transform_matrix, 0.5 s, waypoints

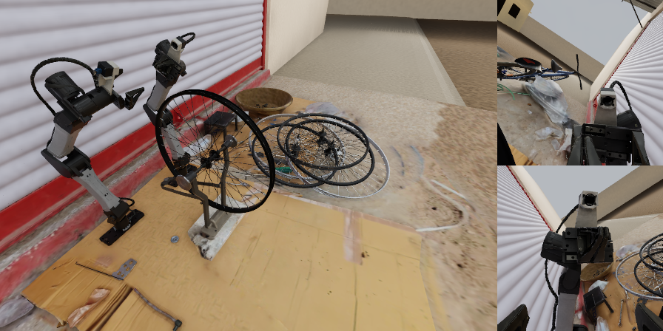R 128 -24 648, 12 97 20, 85 0 -53, 91. L 181 57 682, 35 -90 25, -81 -16 56, 4. Camera 837 -520 887, -37 70 -61, 88 47 0
right matrix: 0.515 0.849 0.118 0.128 -0.231 0.005 0.973 -0.024 0.826 -0.528 0.199 0.648; gripper: 0.091
left matrix: 0.469 -0.809 0.354 0.181 0.401 -0.162 -0.902 0.057 0.787 0.565 0.248 0.682; gripper: 0.004

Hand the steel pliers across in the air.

right matrix: 0.514 0.849 0.118 0.128 -0.232 0.006 0.973 -0.024 0.825 -0.528 0.200 0.648; gripper: 0.092
left matrix: 0.458 -0.553 0.696 0.285 0.453 -0.528 -0.718 0.142 0.765 0.644 0.009 0.572; gripper: 0.015
